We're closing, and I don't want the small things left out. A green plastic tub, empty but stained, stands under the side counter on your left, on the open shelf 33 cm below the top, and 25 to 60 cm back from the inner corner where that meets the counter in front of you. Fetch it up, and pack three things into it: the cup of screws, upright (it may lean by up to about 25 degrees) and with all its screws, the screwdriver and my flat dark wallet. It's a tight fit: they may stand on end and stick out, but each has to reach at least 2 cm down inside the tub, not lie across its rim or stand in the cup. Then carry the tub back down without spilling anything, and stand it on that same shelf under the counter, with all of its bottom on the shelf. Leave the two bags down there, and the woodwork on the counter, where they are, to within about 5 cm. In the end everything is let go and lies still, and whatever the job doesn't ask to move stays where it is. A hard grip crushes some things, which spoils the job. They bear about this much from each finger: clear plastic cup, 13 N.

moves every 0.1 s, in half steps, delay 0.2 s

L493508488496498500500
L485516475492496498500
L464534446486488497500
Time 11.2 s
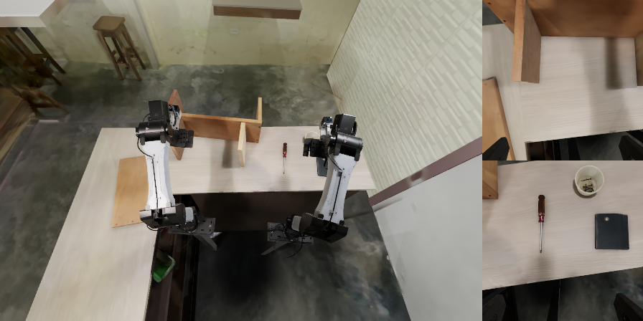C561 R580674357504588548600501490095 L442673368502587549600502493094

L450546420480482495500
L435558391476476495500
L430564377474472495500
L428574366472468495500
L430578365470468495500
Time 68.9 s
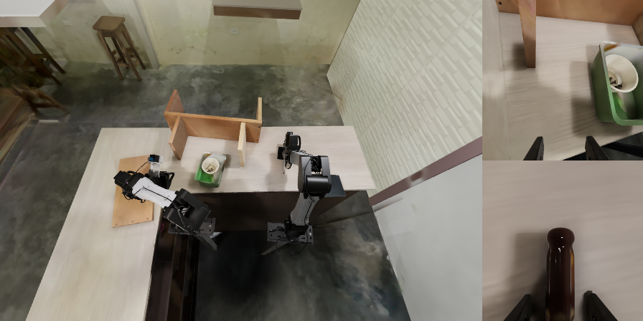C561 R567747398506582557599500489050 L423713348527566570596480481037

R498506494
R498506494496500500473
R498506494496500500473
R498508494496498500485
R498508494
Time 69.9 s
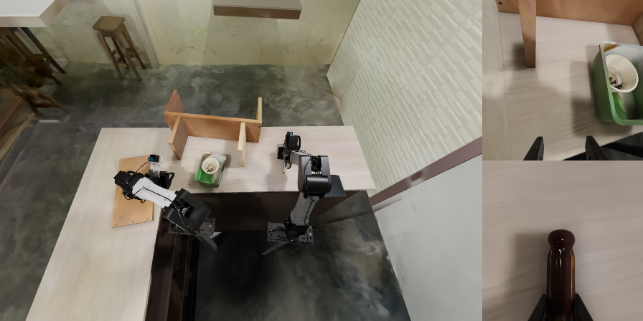C561 R567747398507582557599500489022 L423713348527566570596480481037

R495510488494498502490
R493500482490496506490
R493488476488492509490
R491464474487490513490
R491438472489486518490
R470424457491480512490
R452410454496472504490
R417410426490458498490
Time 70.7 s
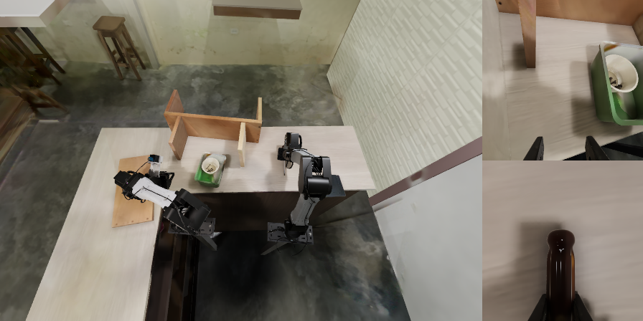C561 R565747393500587548600504493022 L423713348527566570596480481037

R391420399482446493490
R388408375464440494490
R402394361450438494490
R422364376450444494490
R433348383452450494490
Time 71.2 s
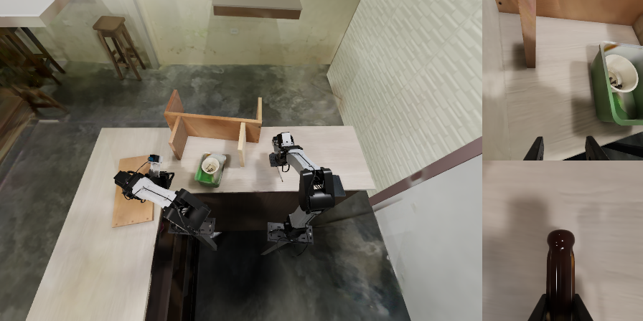C561 R546734373490596525597503524022 L423713348527566570596480481037

R427360388462456492490
R421382394470460491490
R396426405481458487490
R377454424489458487490
R360476453496456490490
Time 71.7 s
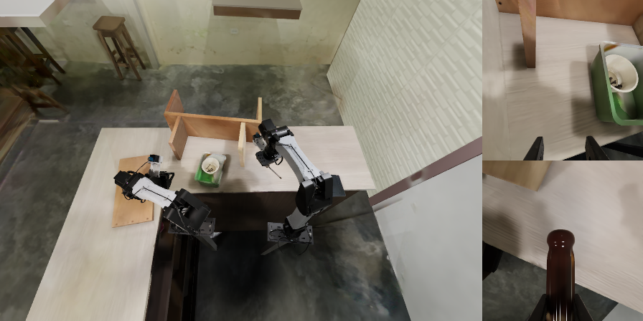C561 R529710359490599504586506552022 L423713348527566570596480481037

R353484481502456494490
R350490505506458498490
R351494513508458500490
R357494511514462505490
R366492504518462507490
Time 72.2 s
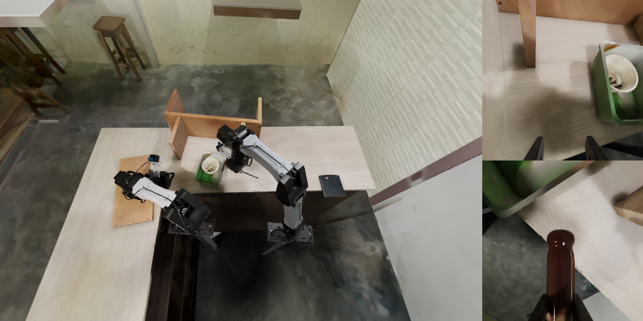C561 R496709350497600496563505577022 L423713348527566570596480481037

R394496501518470509490
R416498504518478511490
R460506506512488507490
R483510511510494504490
R493500516508498506490
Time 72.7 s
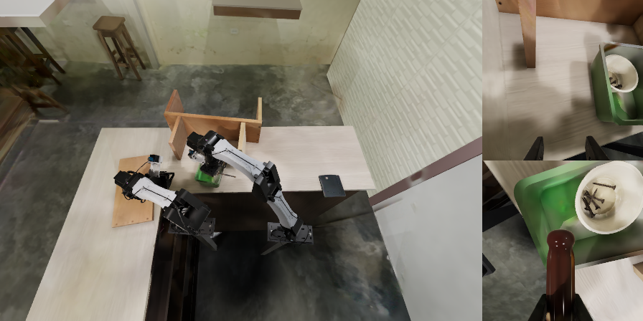C561 R472715348497600499544502590022 L423713348527566570596480481037

R495494514508498506490
R491484514510498508490
R491482514510500508490
R493482514508500508490
R493482512508500508490
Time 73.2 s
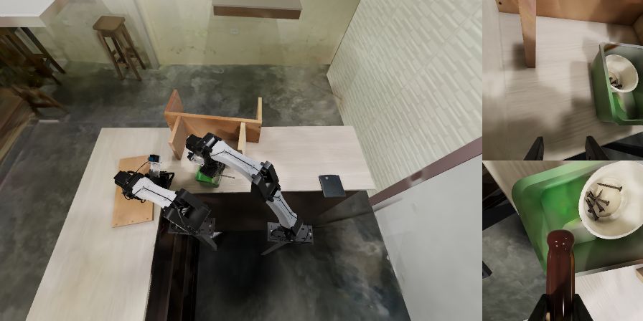C561 R472717348498600499544502590022 L423713348527566570596480481037

R496482510508500508490
R498482508506500506490
R500478506506500506490
R500476504504500506490
R500478502504500504490
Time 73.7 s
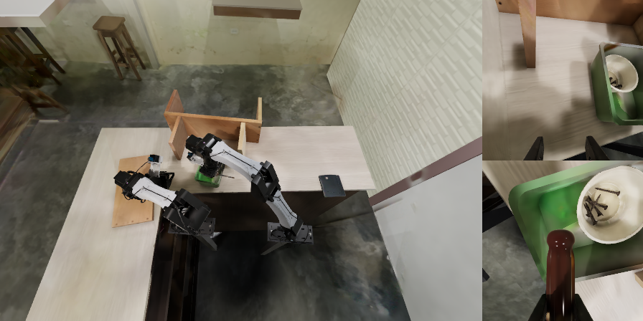C561 R471718349497600501544501590022 L423713348527566570596480481037

R500488502
hold
hold
hold
hold
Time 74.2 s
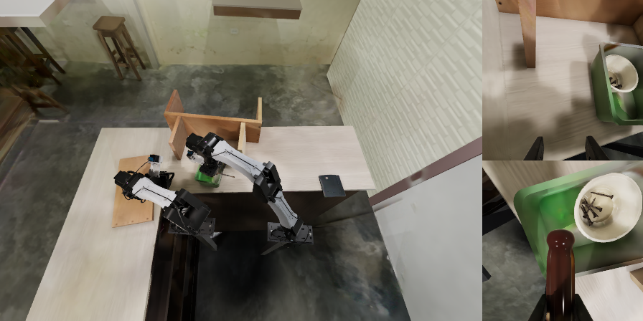C561 R471715350494600503544500590022 L423713348527566570596480481037

R500504498
R500506498
R500508500
R500508500
R498520502
R494532504496498496490
R492552504494498492490
R490572504493498488490
R488582505491498486490
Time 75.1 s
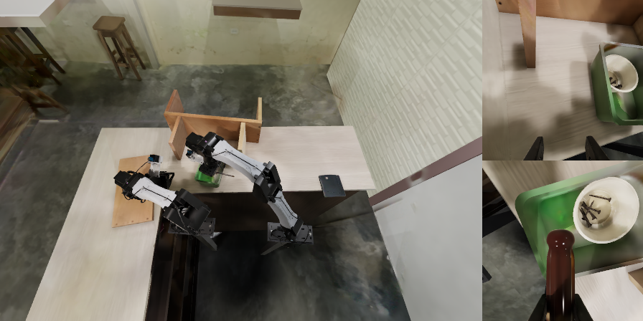C561 R471714350494600503543500590022 L423713348527566570596480481037

R488580507493500486490
R486570507495500488490
R486562507494502490490
R484548505496506494490
R486542503498510496490
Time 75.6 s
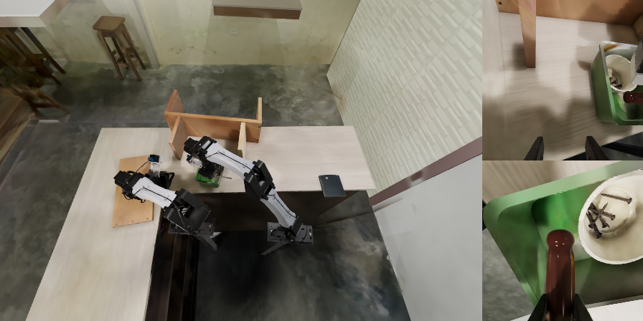C561 R469728351502600498543500590022 L423713348527566570596480481037

R490534500498514498490
R488530499500516500490
R488530499500518500490
R488534497498518498490
R490538496496518498490
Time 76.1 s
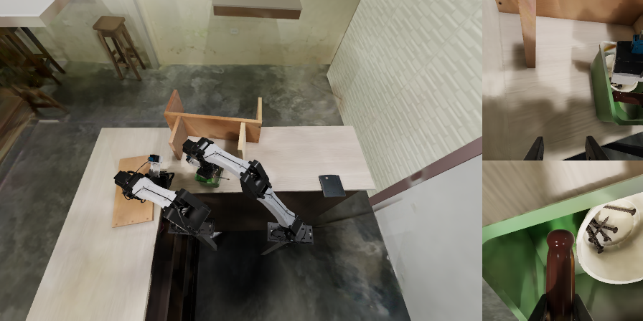C561 R467732353502600498548500588022 L423713348527566570596480481037

R490540496496518498490
R490536496498514498490
R492532494496512498490
R496532492496508496490
R496530490496506496490
